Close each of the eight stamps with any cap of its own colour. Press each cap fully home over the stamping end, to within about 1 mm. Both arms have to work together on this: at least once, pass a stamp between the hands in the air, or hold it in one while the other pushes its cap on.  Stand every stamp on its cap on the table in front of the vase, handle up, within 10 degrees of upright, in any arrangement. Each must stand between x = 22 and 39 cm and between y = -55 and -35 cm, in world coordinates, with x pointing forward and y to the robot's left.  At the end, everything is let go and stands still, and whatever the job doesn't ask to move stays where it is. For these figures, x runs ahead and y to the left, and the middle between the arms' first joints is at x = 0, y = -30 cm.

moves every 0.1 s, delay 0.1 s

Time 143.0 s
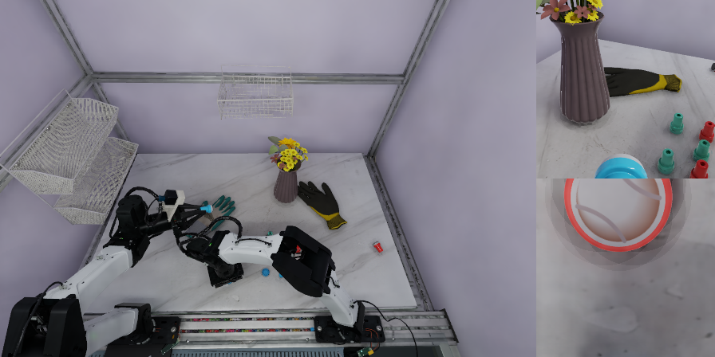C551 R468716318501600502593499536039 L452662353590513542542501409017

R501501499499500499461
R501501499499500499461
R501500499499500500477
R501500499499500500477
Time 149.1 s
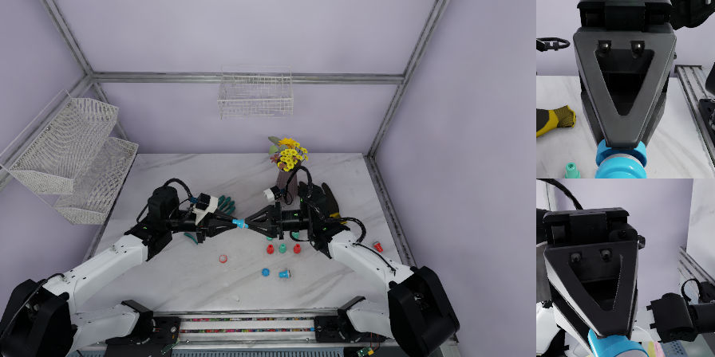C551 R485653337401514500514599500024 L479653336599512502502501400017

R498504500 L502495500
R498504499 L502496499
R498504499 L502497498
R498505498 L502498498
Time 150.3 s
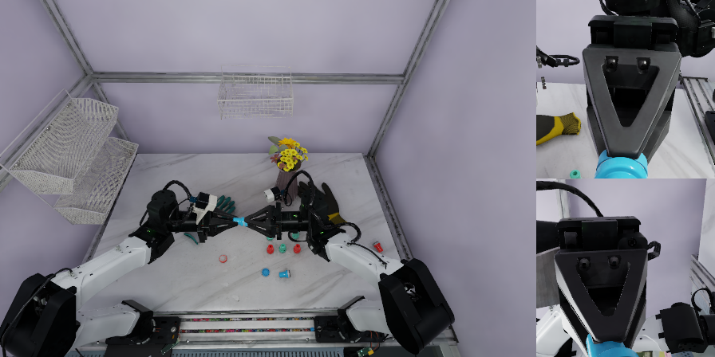C551 R485655339400506503506600498024 L479654338600505506506498400017

R495495492502497512490 L506496492503504487490
R495493491502497512490 L506495491504504488490
R495493489502496511490 L506496490503504489490
R495495488501496509490 L505497489502504492490
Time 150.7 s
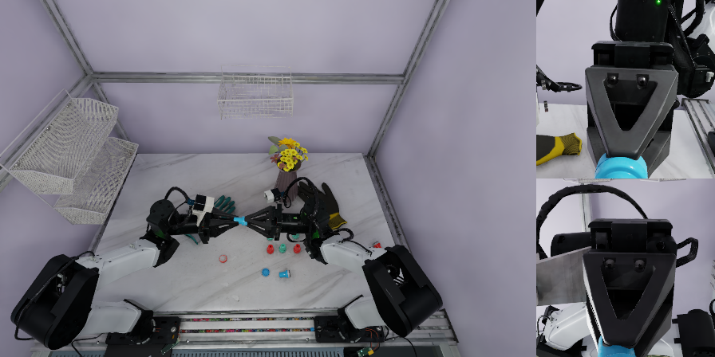C551 R484655340400495503495600499024 L479654339600493505505500400017

R495496489501497507490 L505499489501504494490
R496498489500497503490 L505500490500503497490
R496501491499498500490 L506502491499503500490
R498504492498498498490 L503505492498503502490
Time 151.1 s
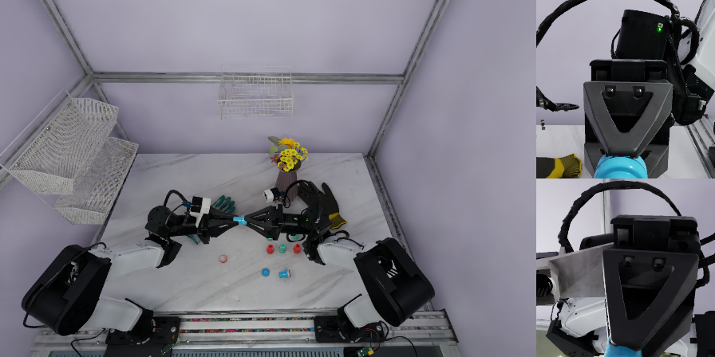C551 R484652339401490501490599502024 L479652338599488504504503400017

R501506492498498498490 L501506492497502502490
R500506492498498498490 L501506492497502502490
R500505492498498498490 L501506492497503502490
R500506493498498498490 L501506492497503502490
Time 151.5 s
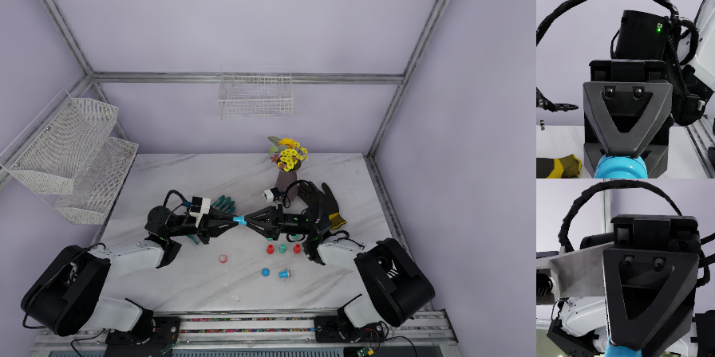C551 R484652339401490501490599502024 L479652338599488504504503400017

R500506493498498498490 L501506493498502502490
R500506493498498498490 L501506493498502502490
R500506493498498498490 L501506493497502502490
R500505493 L501506494498502502490
R500504495 L501505496
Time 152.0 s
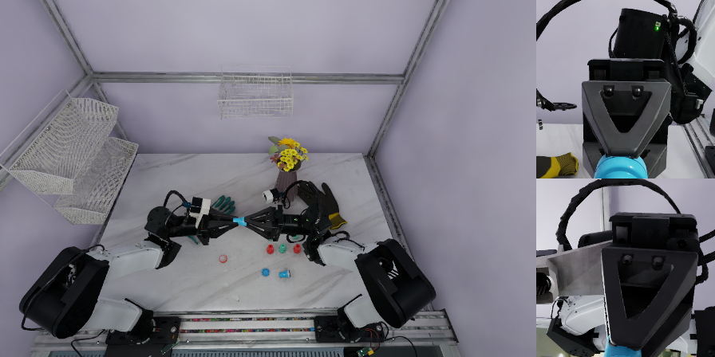C551 R484653337400491500491600500024 L479653337599489503503501400017

R500503498 L501504498
R500502499 L501502499
hold
hold
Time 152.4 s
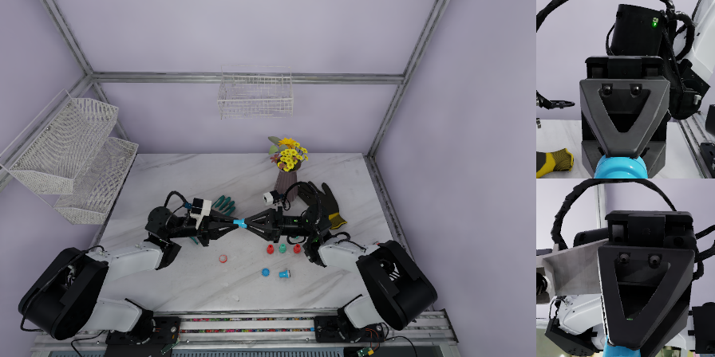C551 R484654337400492500492600499024 L479653337599490503503501400017

hold
hold
R500499500501500500517 L500500500
R500499500501500500517 L498500500
